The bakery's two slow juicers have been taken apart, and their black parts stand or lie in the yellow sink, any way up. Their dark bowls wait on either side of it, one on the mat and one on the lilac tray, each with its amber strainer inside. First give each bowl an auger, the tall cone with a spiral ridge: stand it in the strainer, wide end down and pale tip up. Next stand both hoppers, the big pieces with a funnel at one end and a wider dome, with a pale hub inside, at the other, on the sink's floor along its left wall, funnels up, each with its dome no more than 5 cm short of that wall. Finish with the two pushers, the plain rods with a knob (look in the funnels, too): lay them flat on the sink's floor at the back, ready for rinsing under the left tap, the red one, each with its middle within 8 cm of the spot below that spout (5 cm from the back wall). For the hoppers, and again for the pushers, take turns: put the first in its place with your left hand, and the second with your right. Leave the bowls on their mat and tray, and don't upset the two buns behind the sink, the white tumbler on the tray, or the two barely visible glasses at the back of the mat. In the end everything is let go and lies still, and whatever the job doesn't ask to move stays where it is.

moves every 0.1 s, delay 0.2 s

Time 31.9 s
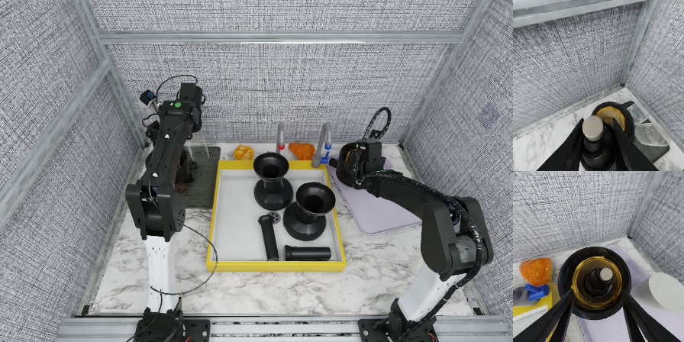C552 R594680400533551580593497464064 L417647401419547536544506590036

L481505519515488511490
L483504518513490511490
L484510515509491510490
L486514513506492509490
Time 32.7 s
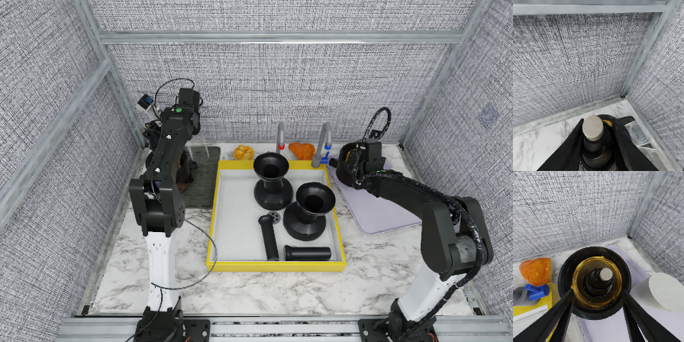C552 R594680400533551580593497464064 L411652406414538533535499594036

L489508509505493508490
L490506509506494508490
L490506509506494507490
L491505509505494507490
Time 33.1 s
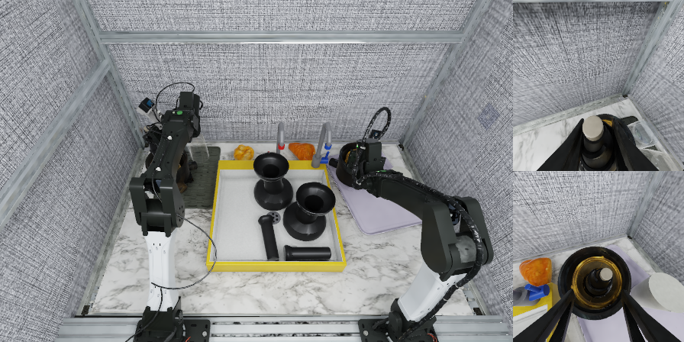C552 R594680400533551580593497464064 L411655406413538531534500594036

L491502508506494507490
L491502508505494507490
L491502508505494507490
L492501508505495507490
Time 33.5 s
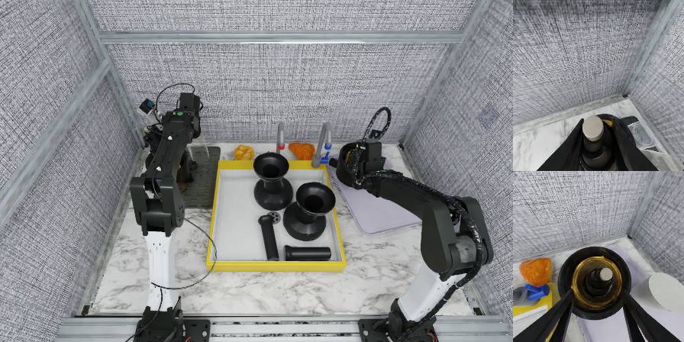C552 R594680400533551580593497464064 L410656406413538531534500594036

L494496506506496505490
L497491504506497504490
L498491502505498503490
L499494501503499502490
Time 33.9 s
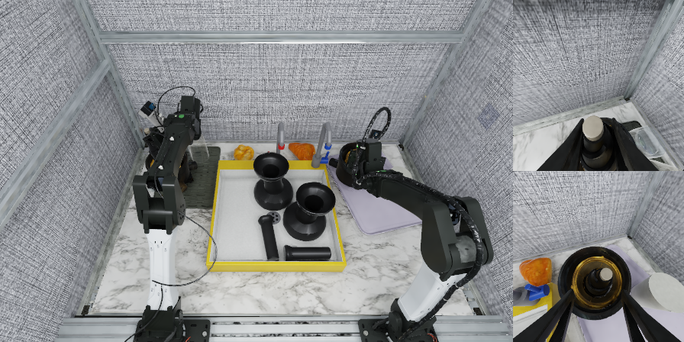C552 R594680400533551580593497464064 L409658408410534528530500595036

L500497501
hold
hold
L501502499
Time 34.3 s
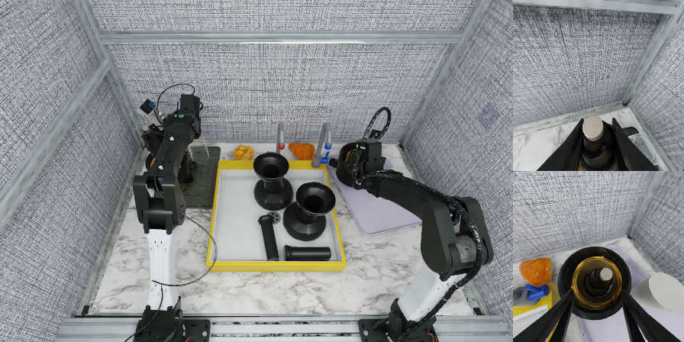C552 R594680400533551580593497464064 L408656409409530528528496596036

L501501499
L501502499
hold
hold
L501502499
L501501500
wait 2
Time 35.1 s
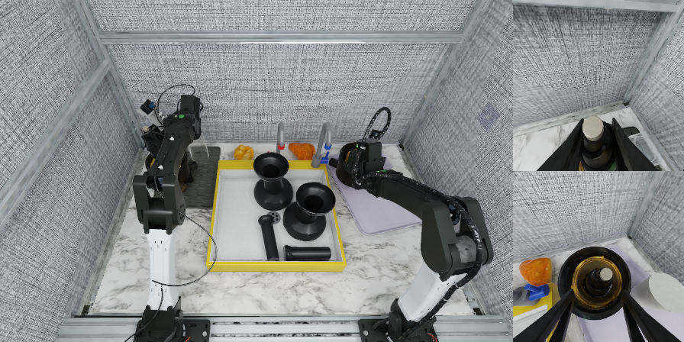C552 R594680400533551580593497464064 L408657408409530528529498596036

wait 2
L499497505501502500490
L497495509501504501490
L496494512502504501490
L495493513503504501490
L494488511505503501490
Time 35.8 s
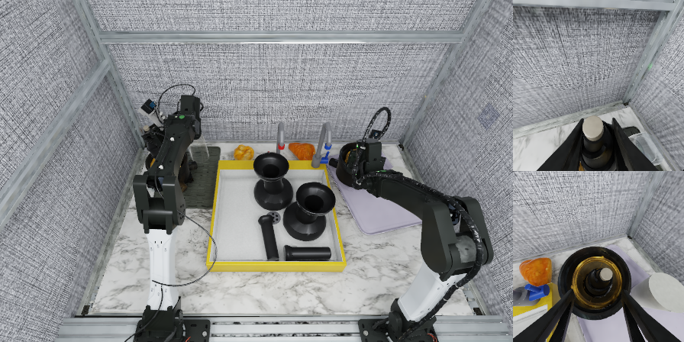C552 R594680400533551580593497464064 L408657410409530529530500595036

L493491508503503501490
L492496505500503501490
L492498503497503501490
L493493501499503501490
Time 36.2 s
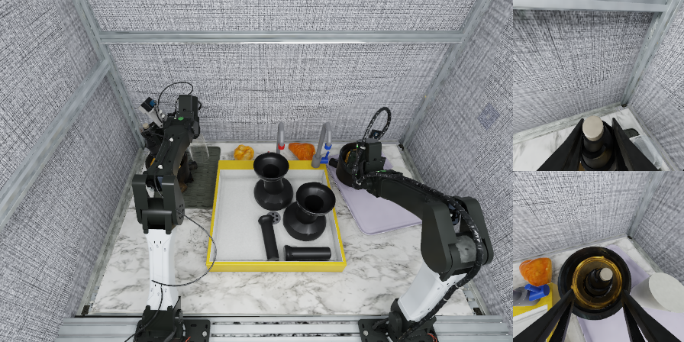C552 R594680400533551580593497464064 L407657412409528531533501594036

L495489501
L497489501503502500490
L498485501505501499490
L499484500506501499490
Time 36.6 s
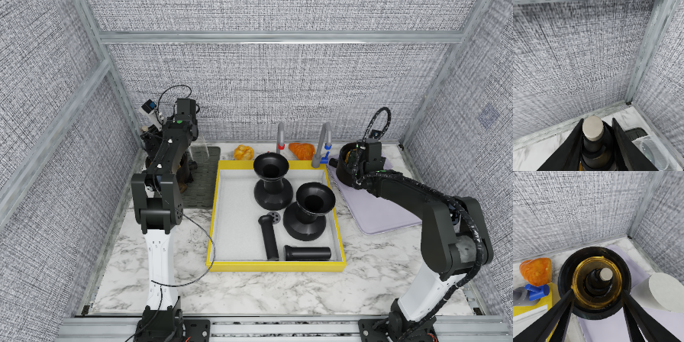C552 R594680400533551580593497464064 L405660412409529531534508594036

L499484500506501499490
L498484500506501499490
L498485500505500499490
L498490499504500499490
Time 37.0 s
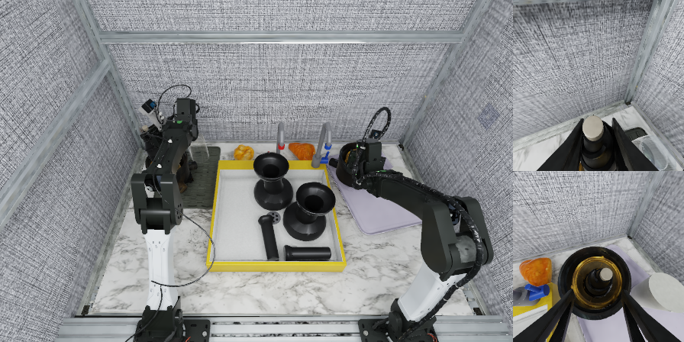C552 R594680400533551580593497464064 L405660413410529532535507593036

L500495500
L501498501
hold
L501498501
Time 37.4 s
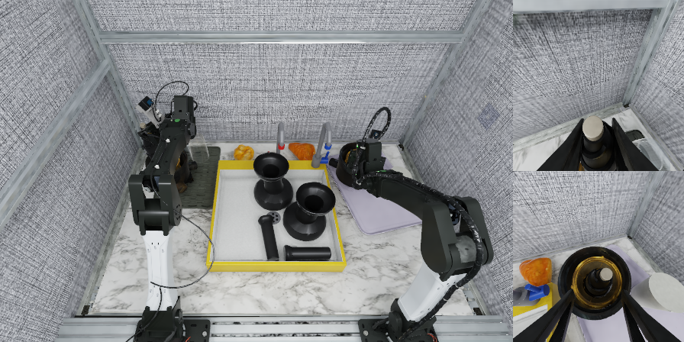C552 R594680400533551580593497464064 L404657413410528533535504594036

hold
hold
hold
hold
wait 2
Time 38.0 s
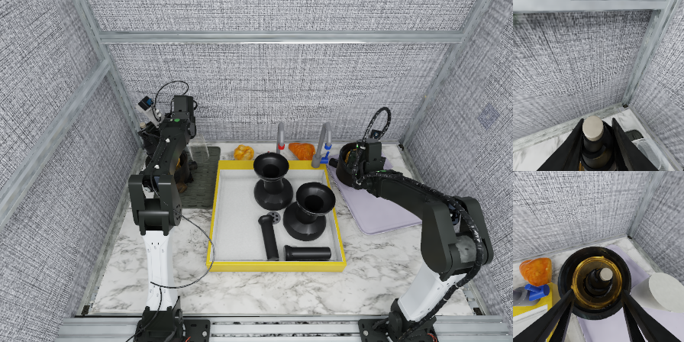C552 R594680400533551580593497464064 L404656413410528533535503594036

hold
L500502500
L500502500
L500502500
hold
L501502500
hold
L503500500506499504490
L505498500512498507490
L505511497510498507490
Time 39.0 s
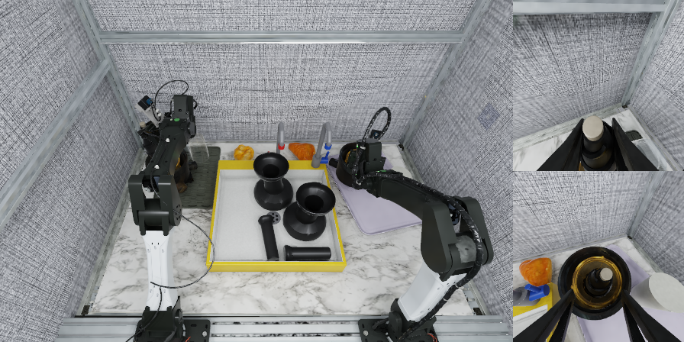C552 R594680400533551580593497464064 L404656413410528533535502594036

L507519497507498506490
L506523498504499504490
L505526498503499503490
L503527498502498503490
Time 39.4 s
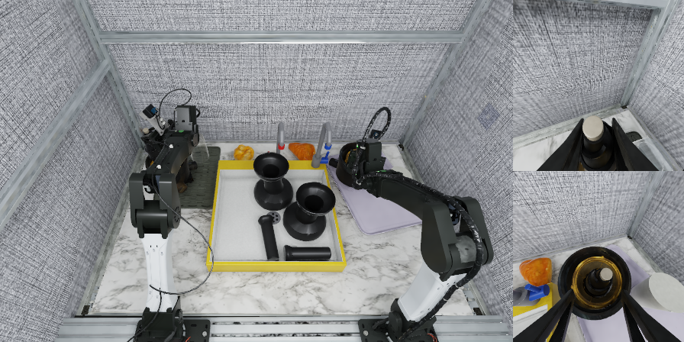C552 R594680400533551580593497464064 L405663412409523534535499594036

L503530498502498502490
L503535499
L503543499499498502490
L501545499497498502490
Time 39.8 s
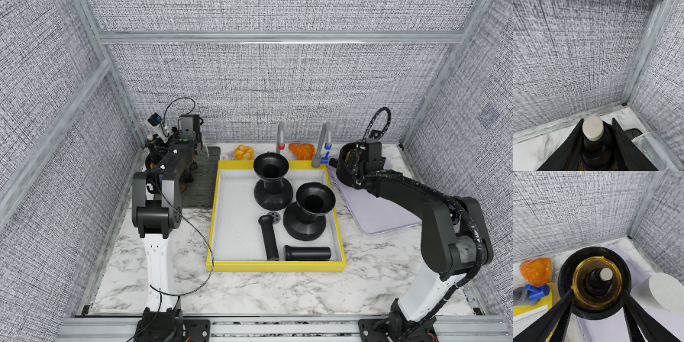C552 R594680400533551580593497464064 L407669412409521535535497594036

L501547500496499501490
L500547500495499501490
L498547500495499500490
L497547500494499500490
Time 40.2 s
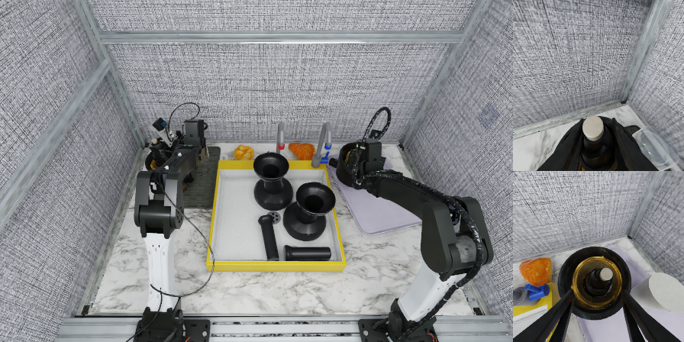C552 R594680400533551580593497464064 L409673411409519536535496593036

L496547500494499500490
L496546500493500500490
L495546500493500499490
L495545500493500499515
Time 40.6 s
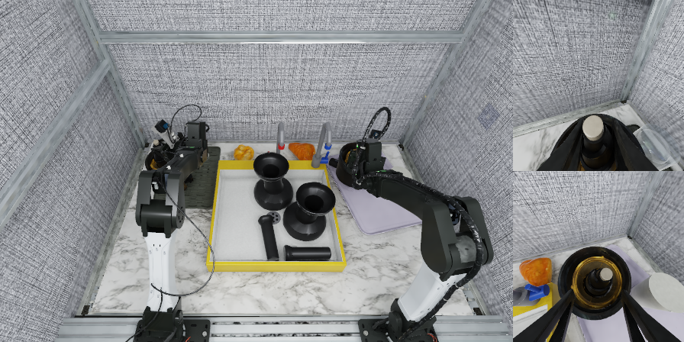C552 R594680400533551580593497464064 L410674411408518535535496594036

L494544500493500499515
L494544500493500499513
L496542499492500499500
L498537499492501499500
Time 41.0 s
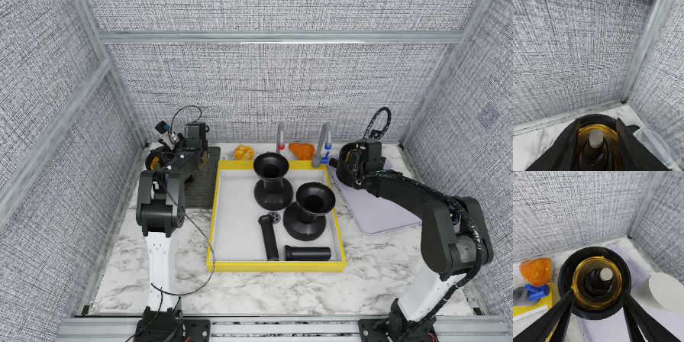C552 R594680400533551580593497464064 L409675412408518535534495594049

L501524499494501499500
L508508494495500500500
L514498489496499501500
L521497484494499502500
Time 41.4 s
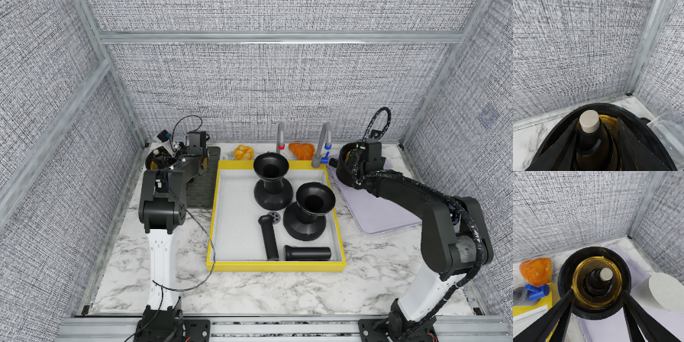C552 R594680400533551580593497464064 L408685411408520533534500594049

L526495481492499502500
L535495478490500502500
L542495476488501502500
L548490474487504498500
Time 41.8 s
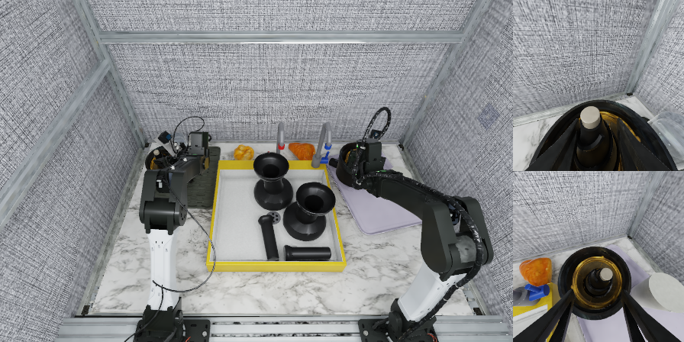C552 R594680400533551580593497464064 L411685409408521532532498595049

L550485473487506494500
L544485476488507493500
L543482476491508488500
L537473477497507483500
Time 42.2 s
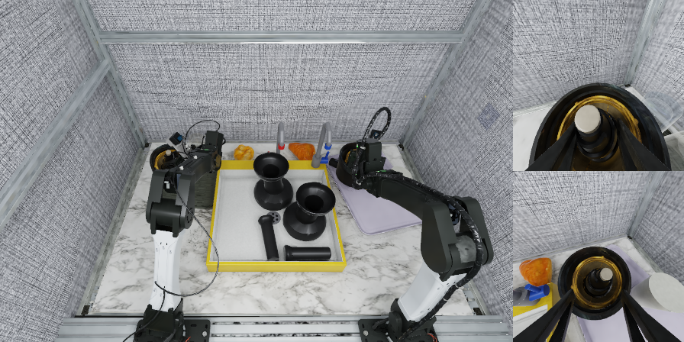C552 R594680400533551580593497464064 L423685405409526533535503594049

L527471480500505484500
L529467479502506484500
L533467477503506484500
L540469474502508483500
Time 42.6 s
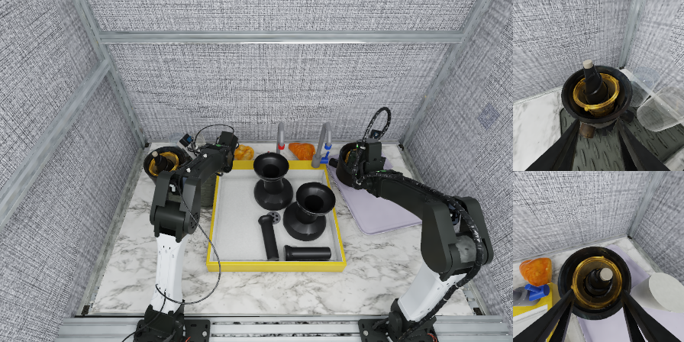C552 R594680400533551580593497464064 L434684399416540537542504590049

L530475478501506488500
L528479475500506488500
L529483472498506488500
L534482468498507486500
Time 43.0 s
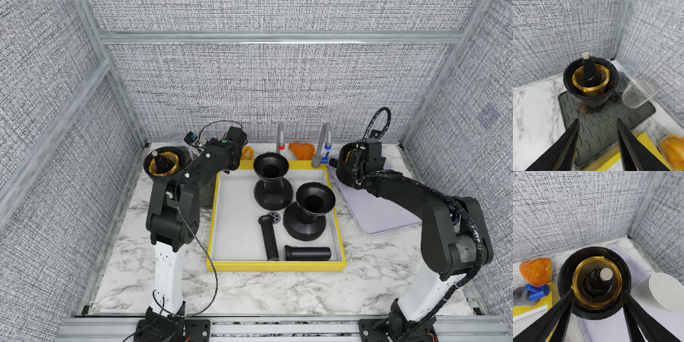C552 R594680400533551580593497464064 L446678395427551545549493587049

L529480473499506489500
L531479472499506488500
L531481471498506487500
L534482468498507486500
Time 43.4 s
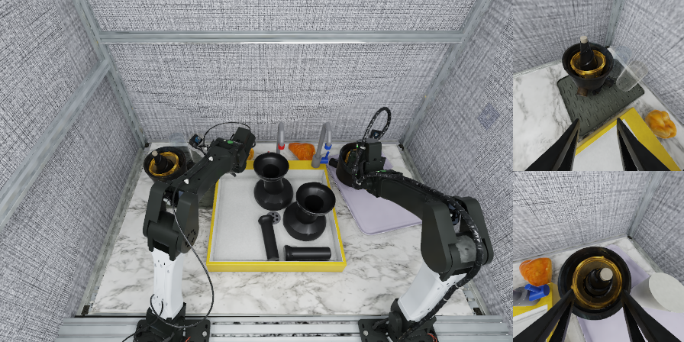C552 R594680400533551580593497464064 L456676389437560549553488584049

L539479467498508484500
L540478467498509483500
L535480471497508484500
L536480473497508483500
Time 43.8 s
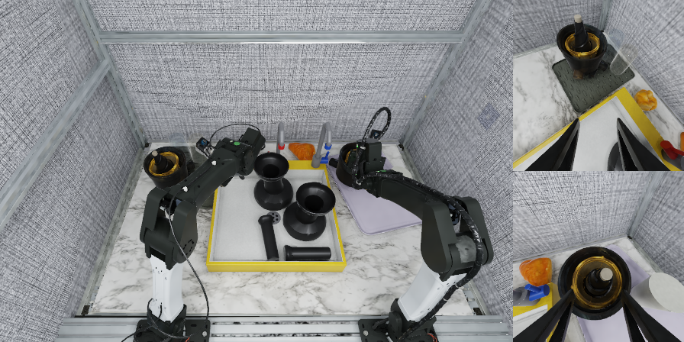C552 R594680400533551580593497464064 L467673382450569552557481580049

L538480475496508481500
L534478479497507483500
L537474481498508481500
L540472482498508479500
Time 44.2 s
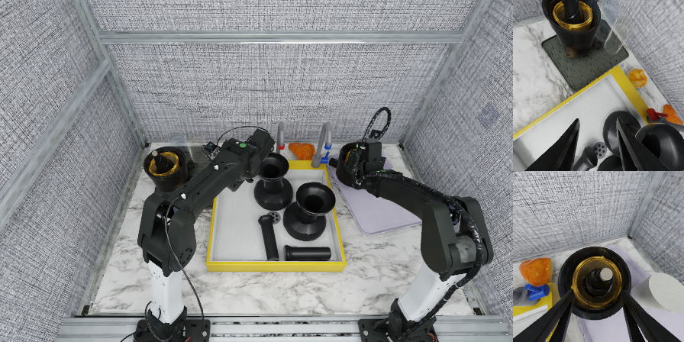C552 R594680400533551580593497464064 L479672376466579551559476577049

L533474485499507482500
L533473485499508482500
L530475485498508482500
L527475487499507484500
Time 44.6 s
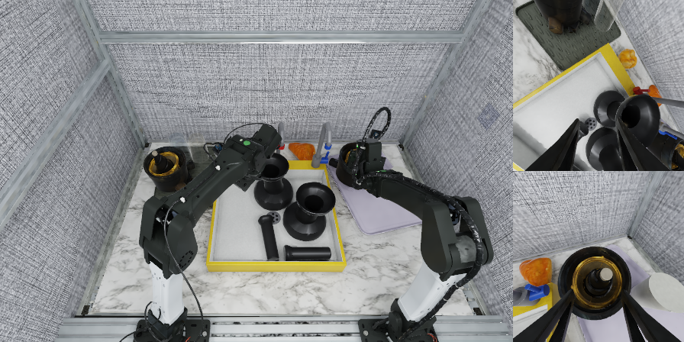C552 R594680400533551580593497464064 L490670373483585550559468574049

L525474490501506485500
L523475493502506486500
L521475496504505486500
L516478499505504489500
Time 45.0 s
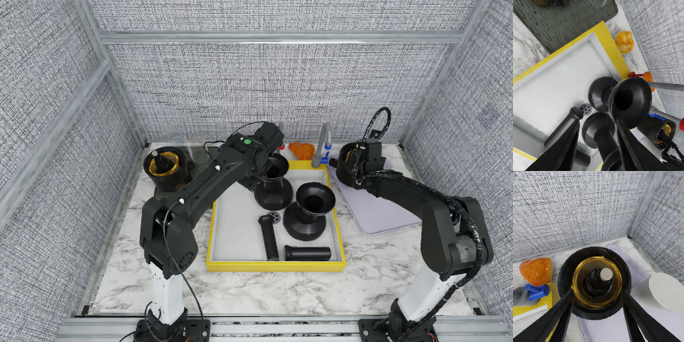C552 R594680400533551580593497464064 L497669371497588547559464572049

L511480500505503492500
L506484500504502495500
L503488499503501497500
L501491500503501498500
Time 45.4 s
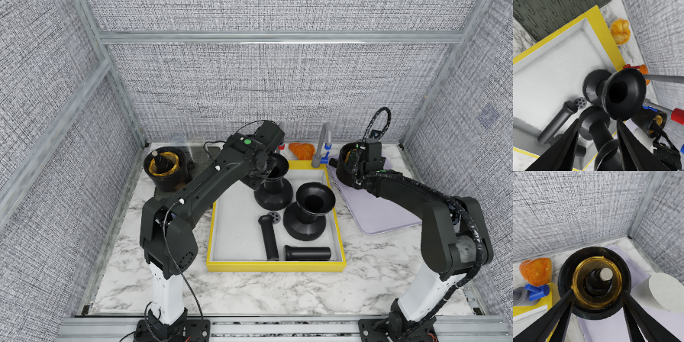C552 R594680400533551580593497464064 L501669372505588547558459571049

L501493500503501498500
L501493499502501498500
L501491498502501498500
L501489498503501498500
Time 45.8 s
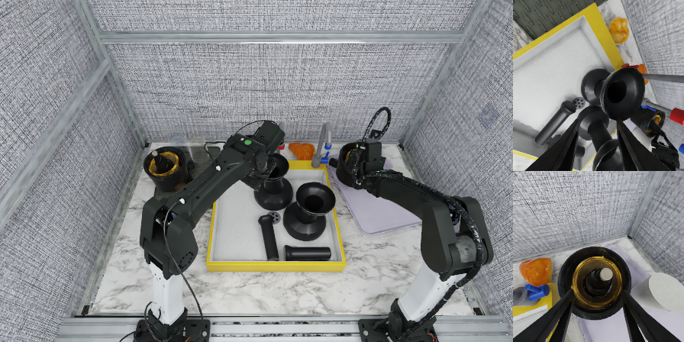C552 R594680400533551580593497464064 L501669372506588547557458571049

L501489498503501499500
L501489497502501499500
L500488497
L500489498
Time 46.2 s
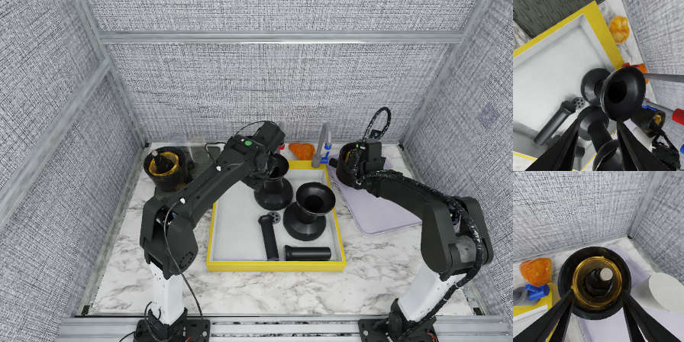C552 R594680400533551580593497464064 L502670372506588547557458571049

L499489498
L500489498
L499492498
L500495499
L500498500
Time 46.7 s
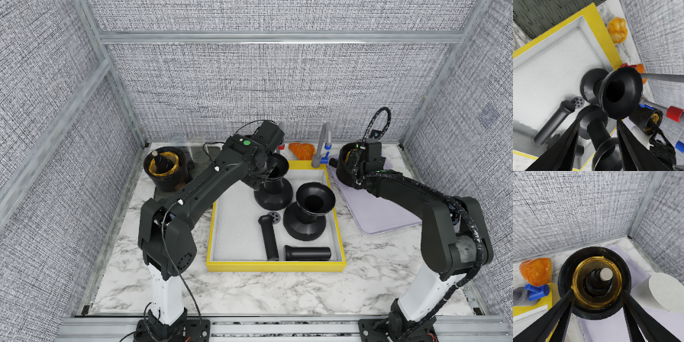C552 R594680400533551580593497464064 L501668372507587548557457570049

hold
hold
hold
hold
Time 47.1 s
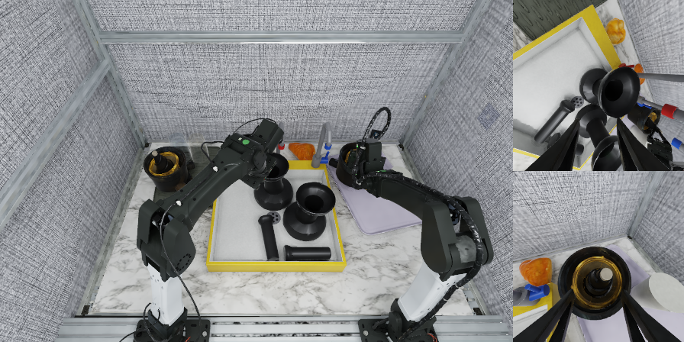C552 R594680400533551580593497464064 L501667372508587549557456570049

L505506509503500498500
L510511518505500495500
L511524524505500496500
L510538526503500498500
L506544523500500500500
L504547521498500501500
